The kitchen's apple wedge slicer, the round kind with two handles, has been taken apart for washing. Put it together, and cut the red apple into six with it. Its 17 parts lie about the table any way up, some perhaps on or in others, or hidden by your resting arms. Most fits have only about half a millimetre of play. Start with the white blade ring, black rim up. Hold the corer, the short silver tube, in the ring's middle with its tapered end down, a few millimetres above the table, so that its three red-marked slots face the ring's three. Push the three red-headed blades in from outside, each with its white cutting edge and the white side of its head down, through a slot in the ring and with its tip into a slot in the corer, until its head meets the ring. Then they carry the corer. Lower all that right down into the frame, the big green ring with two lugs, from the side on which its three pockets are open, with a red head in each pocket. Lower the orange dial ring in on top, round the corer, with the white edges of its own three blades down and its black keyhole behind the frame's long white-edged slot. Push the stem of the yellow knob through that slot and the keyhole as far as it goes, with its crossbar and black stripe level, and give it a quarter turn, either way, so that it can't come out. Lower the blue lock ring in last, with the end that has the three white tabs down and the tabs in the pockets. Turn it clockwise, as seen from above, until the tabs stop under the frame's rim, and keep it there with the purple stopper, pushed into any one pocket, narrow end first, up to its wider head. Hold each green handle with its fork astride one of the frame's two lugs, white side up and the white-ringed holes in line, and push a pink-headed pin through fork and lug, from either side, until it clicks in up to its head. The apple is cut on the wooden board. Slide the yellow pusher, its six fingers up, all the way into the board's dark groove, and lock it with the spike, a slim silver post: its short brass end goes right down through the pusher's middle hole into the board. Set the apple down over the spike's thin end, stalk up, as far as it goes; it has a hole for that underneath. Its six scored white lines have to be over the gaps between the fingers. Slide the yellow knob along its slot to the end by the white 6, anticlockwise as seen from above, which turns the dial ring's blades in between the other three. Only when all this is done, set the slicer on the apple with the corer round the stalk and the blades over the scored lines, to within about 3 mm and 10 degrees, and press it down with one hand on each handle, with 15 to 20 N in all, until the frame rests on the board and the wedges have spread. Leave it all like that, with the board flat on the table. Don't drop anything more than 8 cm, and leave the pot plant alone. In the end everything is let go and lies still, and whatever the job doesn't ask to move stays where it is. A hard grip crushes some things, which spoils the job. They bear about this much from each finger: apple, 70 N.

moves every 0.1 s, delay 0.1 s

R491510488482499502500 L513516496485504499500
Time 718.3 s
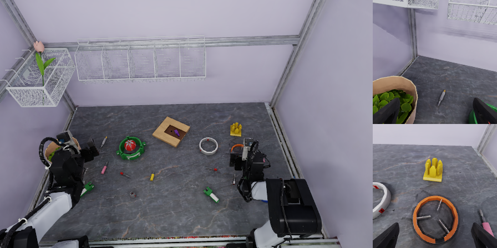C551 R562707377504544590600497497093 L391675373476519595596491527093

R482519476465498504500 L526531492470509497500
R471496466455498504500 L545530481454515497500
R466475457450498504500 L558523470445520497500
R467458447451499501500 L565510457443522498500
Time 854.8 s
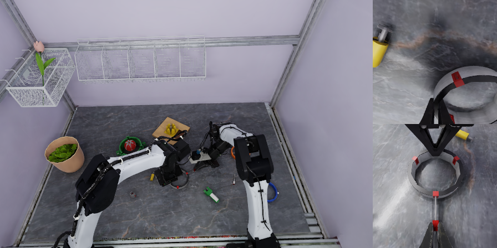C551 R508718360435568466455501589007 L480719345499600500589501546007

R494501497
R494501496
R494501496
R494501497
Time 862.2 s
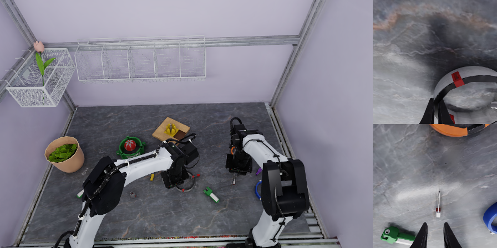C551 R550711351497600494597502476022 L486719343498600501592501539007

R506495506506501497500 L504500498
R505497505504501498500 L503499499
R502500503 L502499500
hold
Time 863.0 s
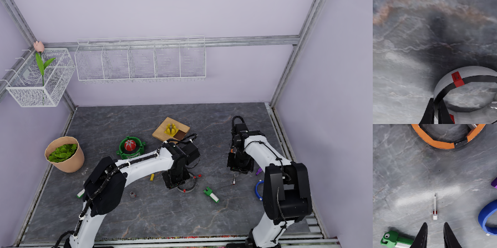C551 R552710352499600500597501474022 L487719342499600500592501539007

L500500501501499500516
L500500501501499500516
L500500501501499500513
hold
hold
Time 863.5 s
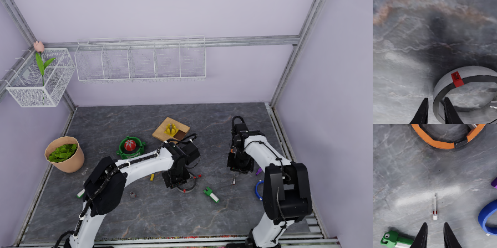C551 R552710352499600500597501474022 L488719342499600500592501539022

hold
hold
hold
hold
hold
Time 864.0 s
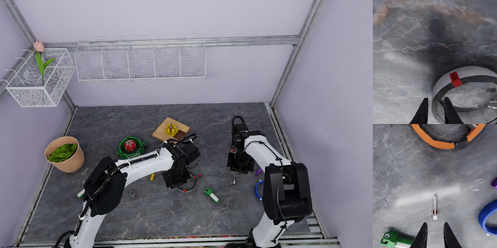C551 R552710352499600500597501474022 L488719342500600500592500539022

R499511503502499500500
R498522508504499500500
R498527507503499500500
R498526508
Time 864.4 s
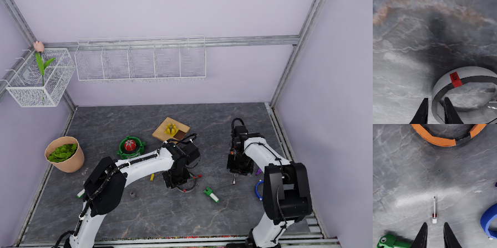C551 R552713352499600500597501474022 L488719342500600500592500540022

R499523506501499500500
R499522502499499500500
R499515502
R499510502
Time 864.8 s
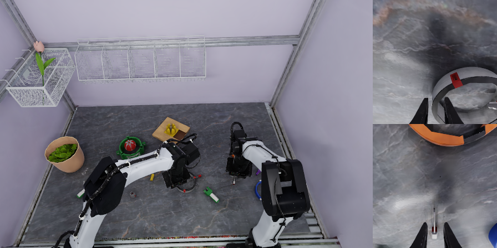C551 R552719352500600501597501474022 L488719342499600500592500540022

R499506503
R499506502
R499506501
R500505500
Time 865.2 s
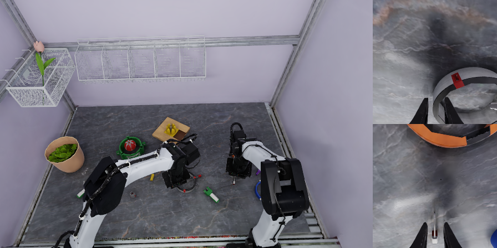C551 R552720352500600501597501474022 L488719342499600500592501540022

R500503500
hold
hold
hold
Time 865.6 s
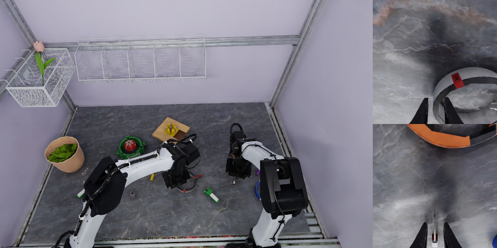C551 R552721352500600500597501475022 L488719342499600500592501540022

R500500500500500500478
R500500500500500500478
R500500500500500500493
hold
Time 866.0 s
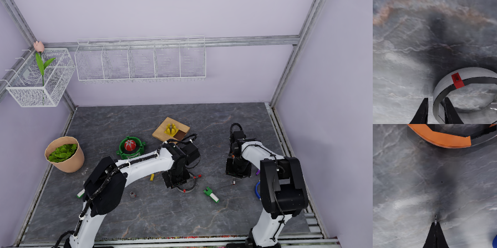C551 R552721352499600500597501475001 L488719342499600500592501540022

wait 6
R497486502501502502499 L500488500
R494472503502503503499 L501478500
R481466520511509512499 L505474505501499495500
R468463537520514521499 L511472511503497489500
R458464550527518527499 L514474513504495485500
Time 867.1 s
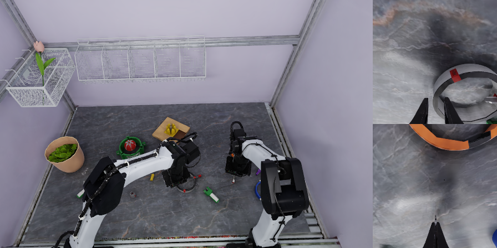C551 R551719353498600501596503473001 L488717342499600500592501540022

R452465558531520531499 L517476516504494482500
R452464552528517532499 L521477525506492473500
R454461545526514533499 L525475533509491465500
R456455543525511533499 L531470540512491459505
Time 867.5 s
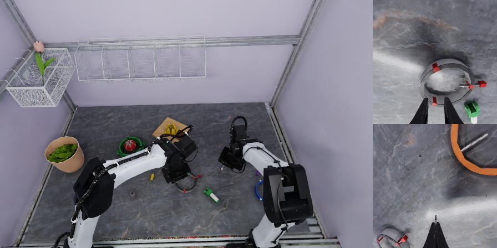C551 R538712366473592527584536460001 L491710346516599506588483544022

R457452541525509533499 L539463546515492454505
R446437541527504541499 L535447551520493445506
R437423540530501550499 L525433553524495438500
R430409532531493556499 L509413549530499434506
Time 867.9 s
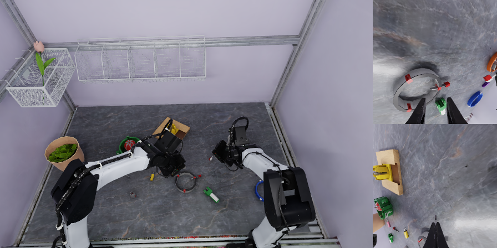C551 R526705375451574546564567461001 L494705355550584520570447549029

R428398522531486559499 L502394546538503431500
R433402510527478554499 L492392531543509437500
R438414498522472548499 L482395516546512443500
R453440494515475534499 L475421508538510458500
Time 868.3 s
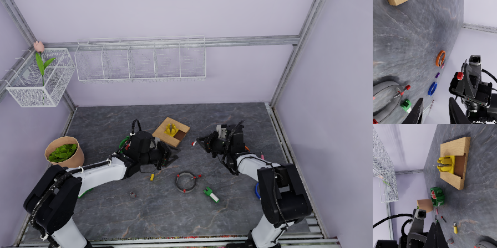C551 R507687382420529552523596482001 L490691367581542540529411535033

R465458493511480523499 L473443504530507470500
R480463496511487514499 L484455500523506480500
R489465499511492509499 L497464498517506488500
R494468500511495506499 L503474497513506492500
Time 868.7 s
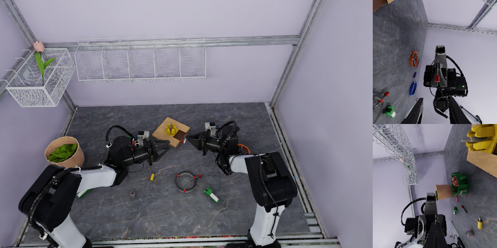C551 R497682381408509539503599486001 L481680370589512545505401515033

R495473500509497504499 L503483498509505495500
R496477501508498503499 L502487498507504496500
R496479501508498503499 L501490499506504497500
R497481501507498502499 L501493500505503498500
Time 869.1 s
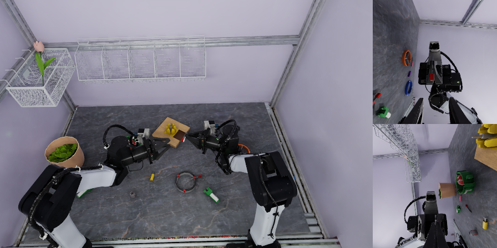C551 R497678381407505537501599489001 L482676369590506543502400509033

R498487500505499502499 L501496500504502498500
R499493499 L500497502
R499497499 L500497502
L499497502
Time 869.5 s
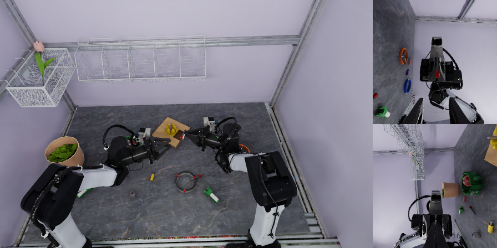C551 R496674381407501536499600495001 L483675368592503540500400506033

L499498502
L499499502
L500499502
hold
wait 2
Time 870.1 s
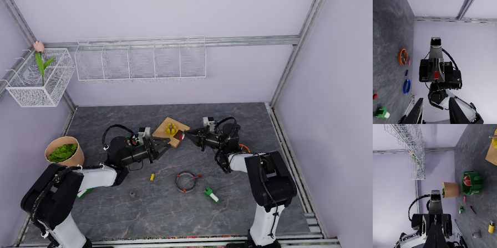C551 R496674381407501536499600495001 L483675368592502540500400505033

hold
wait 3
L506502504499498501500
L513503508498497502500
L517504509498498502500
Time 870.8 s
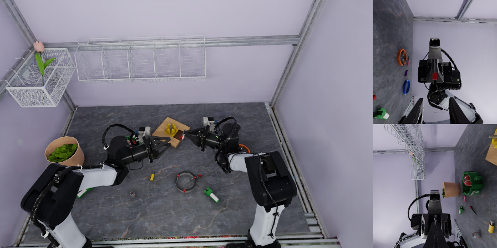C551 R496674381407501536499600495001 L483674369592501540500400505033

L519505506
L517507504
L516506504
L515505504
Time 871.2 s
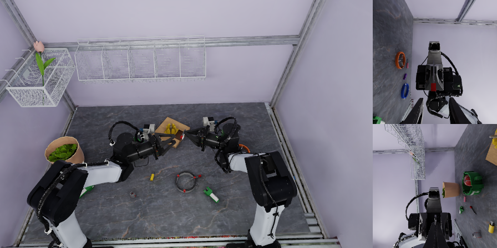C551 R496674381407501536499600495001 L488674372591502542500400505033

L515505503
L515505502
L515505502500501501500
L511505501
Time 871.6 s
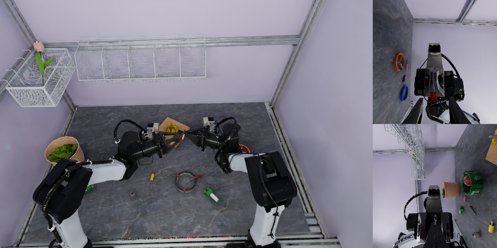C551 R496674381407501536499600495001 L492674374591502542500400505033

L507505499
L505504497
L504502497
L504503497
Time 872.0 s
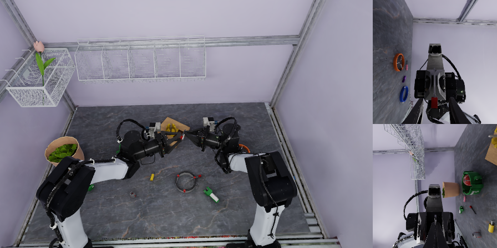C551 R496674381407501536499600495001 L493674375591503542500400505033

L504503497
L504503497
L502502498
L501502500
L500502500
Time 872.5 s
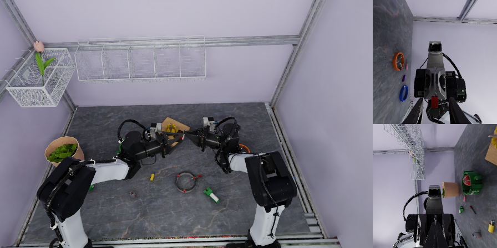C551 R496674381407501536499600495001 L494674374591503541500400505033

hold
hold
hold
L500501500500500500466
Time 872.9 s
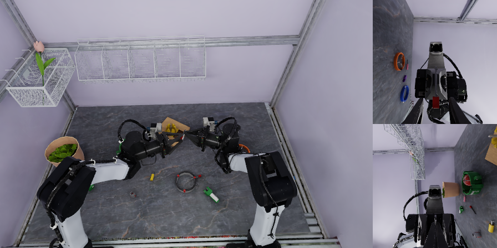C551 R496674381407501536499600495001 L494675374591503541501400505033

L500500500500500500466
L500500500500500500487
L500500500500500500494
L500500500500500500494
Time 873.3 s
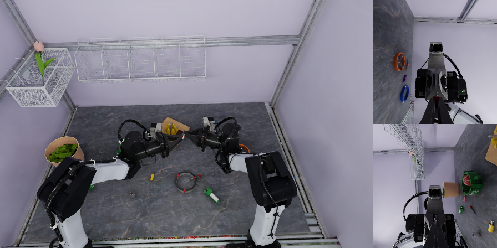C551 R496674381407501536499600494001 L494675374591503541501400505007

L500500500500500500494
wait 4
R500500500500500500516
R500500500500500500516
R500500500500500500512
hold
hold
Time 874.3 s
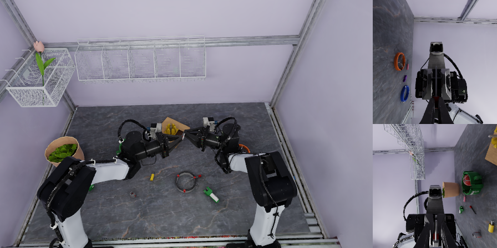C551 R496674381407501536499600494016 L494675374591503541501400505007

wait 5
R510500495501499499500
R520499489501497499500
R529499487501499499500 L501512492491494513494
R536500490501501499500 L503525484482488526494
R521531497507504478500 L500528463482485543494
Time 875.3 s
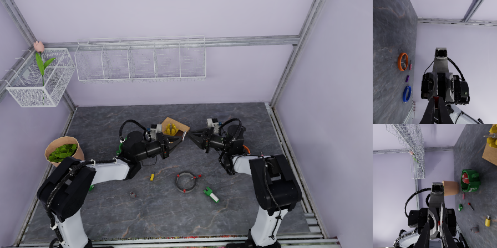C551 R500674379407501536499600494016 L494677374590506542504400507007

R506562502514506458500 L494524449488484555494
R494574498519498442505 L487524443497488560494
R489575492520490433505 L480532442502491562494
R493564485520480432505 L470544446507495563494
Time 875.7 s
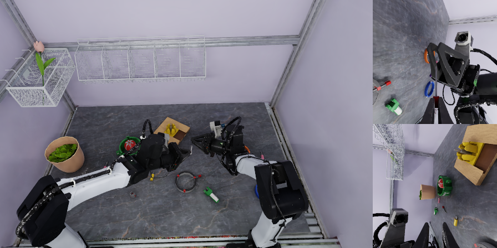C551 R502686378413528541533594507019 L502680356572550548547414519007

R498555478519473433500 L465545450512498562494
R505548472515465437500 L464542456518502559494
R510545469511460439500 L467541461522505556494
R514544466506455442500 L470547465523508552494
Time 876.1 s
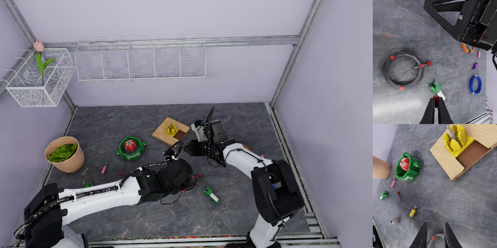C551 R497696373433567533574554540022 L501691336539575553586450507007

R518544462502452444500 L474549467524510547494
R521537460498449447500 L480548477518508534494
R523530460496447450500 L484548485512505522494
R521522464493448456500 L482540497507501514494
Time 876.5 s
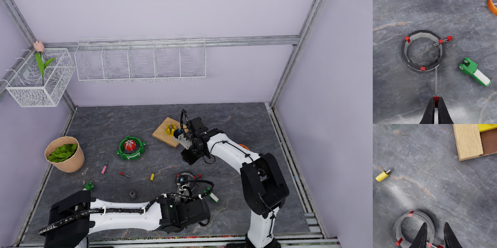C551 R497704365464592516563511577022 L499708322517576562599489487007

R520517467491449460500 L483531504505499508494
R513514476491462470500 L487517506504498505494
R507512483493473479500 L490508506503498503494
R507510488493485486500 L491502505503498503494
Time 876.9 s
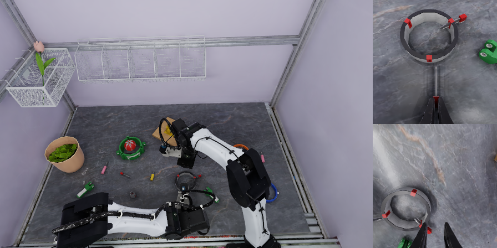C551 R497706360491599506523496597022 L496718321512576564599497485007

R508509491494492491500 L490502505503497503494
R508509493494497493500 L489502505503497504494
R507510493494499495500 L489502505503497504494
R505510494494499495500 L490502504502498503494
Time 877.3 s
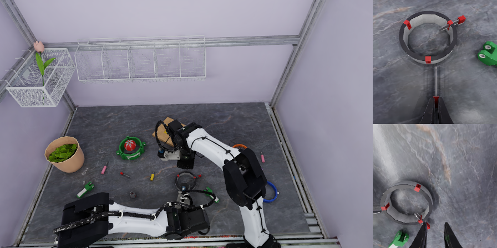C551 R498706359497600505514496599022 L496718322512575565599497485007

R505509494494499496500 L491502502501498503494
R504508495495500496500 L493503501
R503505496497500498500 L496501500
R501501498 L498501500
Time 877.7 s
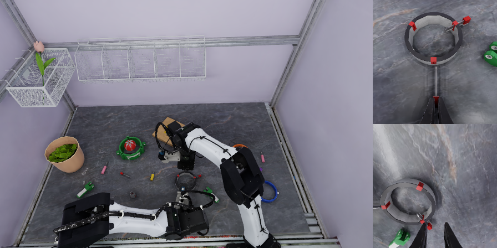C551 R499708358500600501513499599022 L495718322509574566599500486007

hold
hold
hold
hold
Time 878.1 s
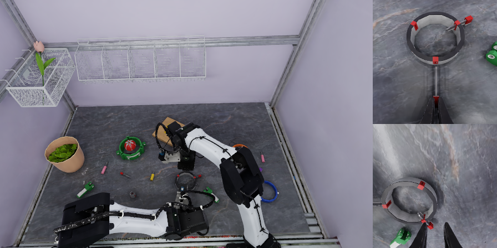C551 R499708357501600500513500599022 L494718322509574566599501487007

R497510504501500501500
R496521507502501502500
R497527506
R500531502
R501528499499501500500
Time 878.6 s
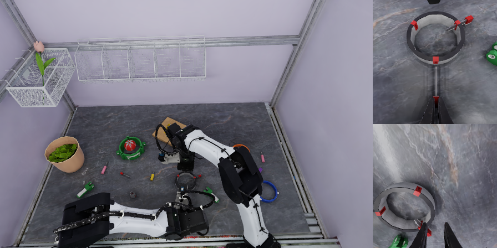C551 R498712358500600501513499599022 L494718322508574566599501487007

R501523499
R501517500
R501512499
R500508500
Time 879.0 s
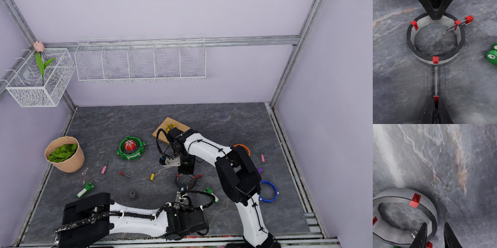C551 R499718357501600500513500599022 L494718322508574566599501487007

R500507499
R501507499
R502507498
R501505498
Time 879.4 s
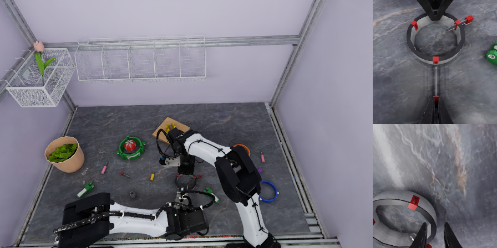C551 R499718357500600500513500599022 L494718322508574566599501487007

R500503499
hold
hold
hold
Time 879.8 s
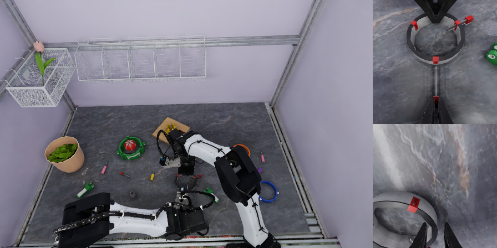C551 R499719357500600500513500599022 L494718322508574566599501487007

R500501499499500500477
R500501499499500499477
R501500499499500499492
R501500500499500499493
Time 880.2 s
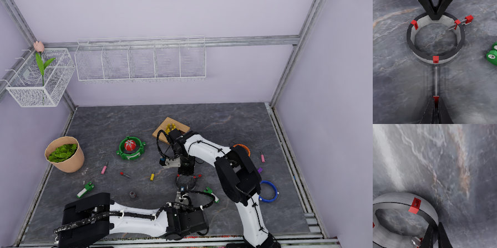C551 R499719357500600500513500599007 L494718322508574566599501487007

R501500500499500499493
R501500500499500499494
hold
hold
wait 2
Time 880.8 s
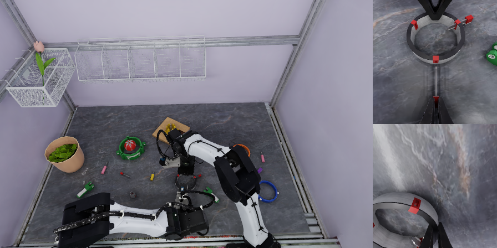C551 R499719357500600500513500599007 L494718322508574566599501487007

L502499502
L503498505501500499494
L503498507
L504497507
L504497505
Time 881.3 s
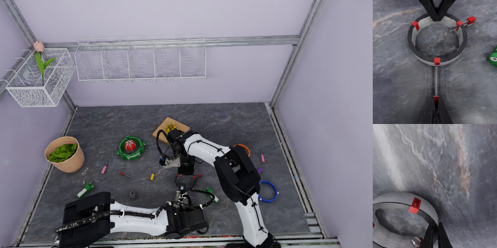C551 R499719357500600499513501599007 L494718324508574566599500488007

L504497504
L503497503
L502497503
L501497504
